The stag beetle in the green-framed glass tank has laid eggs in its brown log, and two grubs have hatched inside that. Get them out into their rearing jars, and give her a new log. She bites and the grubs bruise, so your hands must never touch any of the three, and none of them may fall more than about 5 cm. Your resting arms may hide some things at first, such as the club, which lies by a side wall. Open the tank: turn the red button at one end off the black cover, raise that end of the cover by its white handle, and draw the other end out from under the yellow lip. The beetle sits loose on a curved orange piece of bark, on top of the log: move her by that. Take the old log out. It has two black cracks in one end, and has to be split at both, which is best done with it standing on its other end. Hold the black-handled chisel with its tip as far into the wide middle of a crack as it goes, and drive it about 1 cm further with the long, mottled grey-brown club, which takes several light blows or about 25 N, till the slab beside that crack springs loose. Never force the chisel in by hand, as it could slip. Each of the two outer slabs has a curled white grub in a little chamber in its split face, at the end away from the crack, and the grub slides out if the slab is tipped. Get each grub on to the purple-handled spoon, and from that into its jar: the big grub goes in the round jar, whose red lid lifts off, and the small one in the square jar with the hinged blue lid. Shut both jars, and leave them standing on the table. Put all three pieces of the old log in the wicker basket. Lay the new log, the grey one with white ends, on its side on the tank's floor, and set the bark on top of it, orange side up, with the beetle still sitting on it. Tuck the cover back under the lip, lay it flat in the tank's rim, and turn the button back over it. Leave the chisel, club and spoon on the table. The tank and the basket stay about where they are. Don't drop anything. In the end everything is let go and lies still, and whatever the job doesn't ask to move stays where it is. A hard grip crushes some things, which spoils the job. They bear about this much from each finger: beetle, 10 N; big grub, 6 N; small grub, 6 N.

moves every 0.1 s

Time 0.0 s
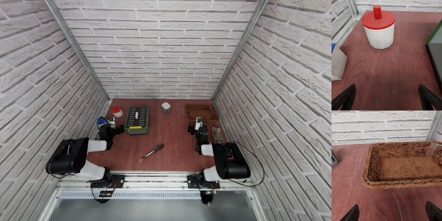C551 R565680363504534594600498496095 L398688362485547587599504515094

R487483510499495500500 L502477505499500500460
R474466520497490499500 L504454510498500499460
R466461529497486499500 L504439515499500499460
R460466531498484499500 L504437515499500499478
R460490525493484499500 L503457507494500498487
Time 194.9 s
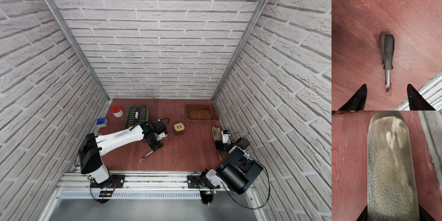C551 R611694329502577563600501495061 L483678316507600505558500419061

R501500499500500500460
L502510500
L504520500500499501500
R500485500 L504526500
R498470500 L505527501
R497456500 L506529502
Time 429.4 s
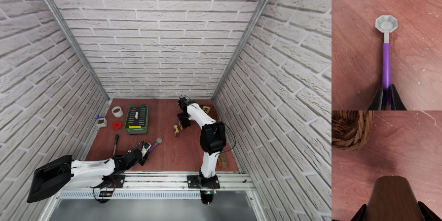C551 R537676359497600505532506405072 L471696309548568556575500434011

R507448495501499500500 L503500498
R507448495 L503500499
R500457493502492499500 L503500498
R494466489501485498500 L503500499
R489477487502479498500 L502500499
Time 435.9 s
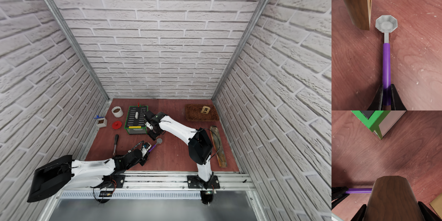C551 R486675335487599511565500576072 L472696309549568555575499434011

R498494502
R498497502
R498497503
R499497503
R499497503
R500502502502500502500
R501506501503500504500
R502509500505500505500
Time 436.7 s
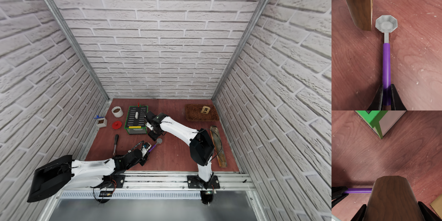C551 R487677334486598512565500576072 L472696309549568555575499434011

R501508501506500507500
R498503503508500510500
R497500505510500512500
R495497506511500513500
R494496507511500513500
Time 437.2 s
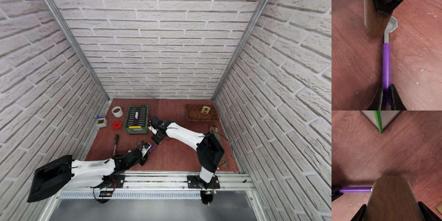C551 R490680331478596519564500577072 L472696309549568555575499434011

R492495508510500513500
R493495508510500512500
R493495508509500512500
R494495507509500512500
R494495508509500512500
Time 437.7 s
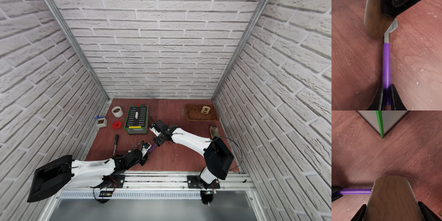C551 R491681330468591527564500577072 L472696309549568555575499434011

R494495508510501512500
R494494508510501512500
R494493509510501512500
R493492509510501513500
R493492509510501513500
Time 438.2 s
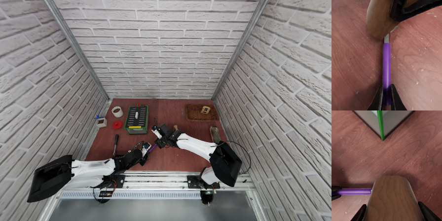C551 R492682329460586533564500577072 L472696309549568555575499434011

R492492510508501511500
R491491511506501508500
R491491511505501506500
R492492510504501505500
R494494508503501504500
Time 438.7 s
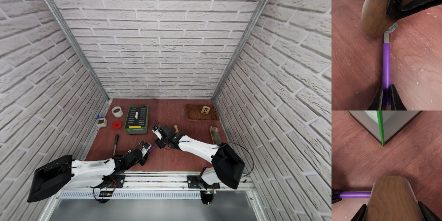C551 R492681329455581537564500577072 L472696309549568555575499434011

R495495507502501504500
R495495507502501504500
R495495507502501504500
R495496507502501503500
R496496507502501503500
R496496507502501503500
R496496507502501503500
R496496507502501503500
R496496507502501503500
R496496506502501503500
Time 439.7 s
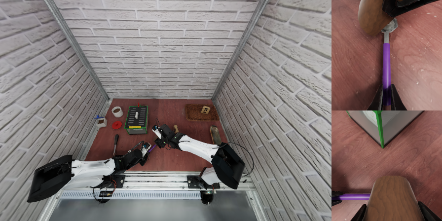C551 R491681330454580539564500577072 L472696309549568555575499434011

R497498504
R498499502
hold
hold
hold
R498489502495500495500
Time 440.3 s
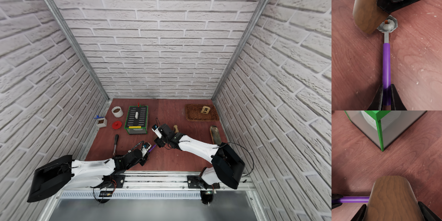C551 R491680331453579539564500577072 L472696309549568555575499434011

R495477504491500490500
R493465506488500486500
R494464504485500483500
R512476502483503481500
R528485502483505481500
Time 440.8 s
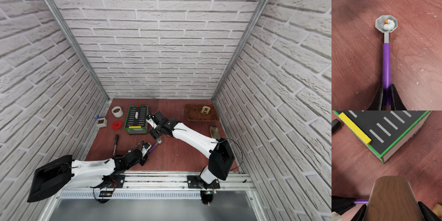C551 R485662338460585533565500576072 L472696309549568555575499434011

R535495500485506483500
R540496504488508487500
R539496508491508490500
R540493514493509492500
R530495511495507494500
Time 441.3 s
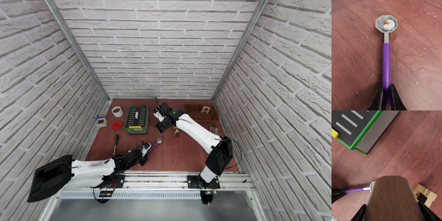C551 R499657344472591530574501567072 L472696309549568555575499434011

R528495512496507495500
R530497514496507496500
R535494519496508496500
R528495517497507497500
R527499515496507497500
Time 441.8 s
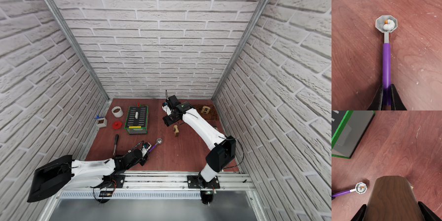C551 R510653352477592533582500557072 L472696309549568555575499434011

R528503515496507497500
R532504519495508497500
R527503517496507498500
R526504517497506498500 L498492499499500498500
R526506516497506498500 L497484497497500497500
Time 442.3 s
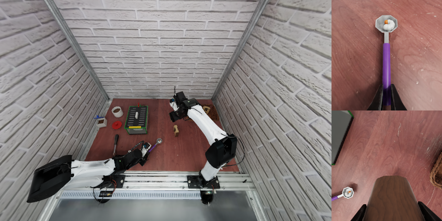C551 R523653360482592534589500546072 L471695309550568555575499433011

R530507521497508499500 L496476495496500495500
R525506518497507499500 L497481496496500496500
R525506519497507499500 L494485494494500498500
R525505520497507499500 L491489491492500500500
R530505524498508499500 L491483491492500499500
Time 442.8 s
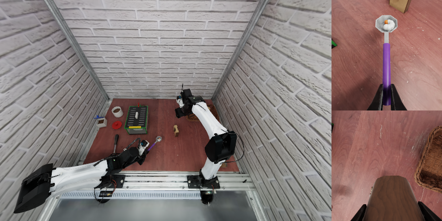C551 R534654369486592536594500535072 L471685308554565553575492434011

R526506518497507499500 L493486492494500498500
R526507518497507499500 L492486492494501499500
R526506520497507499500 L490486492494501501500
R530506524497509499500 L490478492494502501500
R526507517496507499500 L493481493496502500500
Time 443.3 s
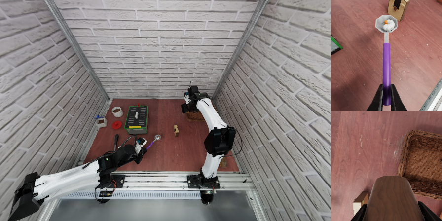C551 R545655378490592538597500524072 L470677307557565551574487435011

R526509515496508499500 L492482493496502501500
R527509516495508499500 L490484491496503503500
R532509521496510499500 L489477492497503503500
R527509517496509499500 L492479494498503502500
R528511514495509500500 L489481495498502503500
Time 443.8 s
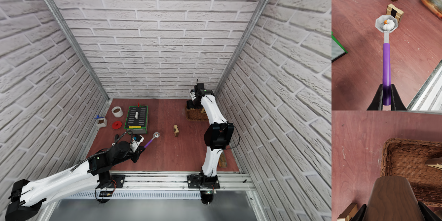C551 R558657388495592539599500512072 L468665306559564550573484434011

R528510515495510500500 L485483496497502504500
R533509521496511500500 L482479497498501503500
R528511514495510500500 L486482497
R527518512493510500500 L482485501499500502500
R526523511492510500500 L476489506498497503500
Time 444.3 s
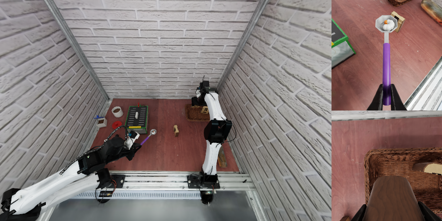C551 R569658397499592540600501500072 L462656308557564551576484436011

R526524514492510500500 L473487509498495503500
R521536507490508500500 L470489512498493502500
R512546499487505500500 L468494514498492502500
R503545493486503500500 L471498512498493502500
R499546494487502500500 L472498513499493501500
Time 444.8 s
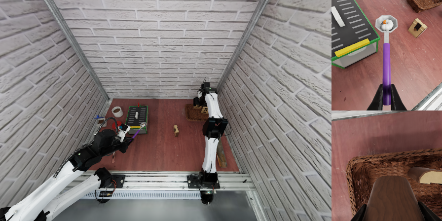C551 R576668402501594534600501493072 L449653316546566559586485451011

R499547495488501500500 L472496515499493500500
R499539495490501499500 L474495514500494500500
R499534496491501499500 L474495515500494500500
R499531496492501499500 L474497516500494500500
R499527496493501499500 L477498514499495500500
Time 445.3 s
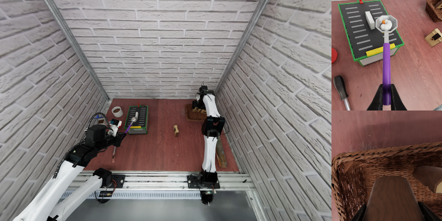C551 R576677401500596528600502493072 L437651323536566566592485465011

R498522496494501500500 L476497515500495500500
R498521495494501500500 L474496516501496499500
R498521495493501500500 L477495515501496499500
R498522494493501499500 L476495516502497499500
R499522494493501499500 L475493518503497499500
